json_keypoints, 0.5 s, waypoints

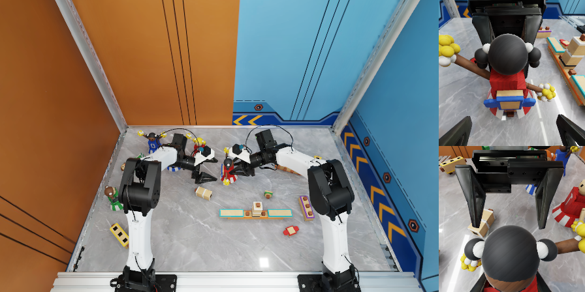R 415 9 97, -1 86 -51, 100 -1 -3, 40. L 411 82 92, -4 -92 -39, -100 3 3, 92. Camera -122 63 883, 64 0 -77, 0 -100 0
{"right": {"points": [416.1, -94.1, 157.7, 385.0, 9.6, 97.7, 445.1, 9.0, 95.7]}, "left": {"points": [416.2, 192.5, 138.2, 355.2, 83.7, 93.5, 467.5, 80.2, 90.2]}}

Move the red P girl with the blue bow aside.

{"right": {"points": [416.1, -94.1, 157.7, 405.0, 9.4, 97.1, 425.0, 9.2, 96.4]}, "left": {"points": [420.5, 208.1, 150.0, 359.6, 98.9, 105.7, 472.9, 95.6, 103.2]}}
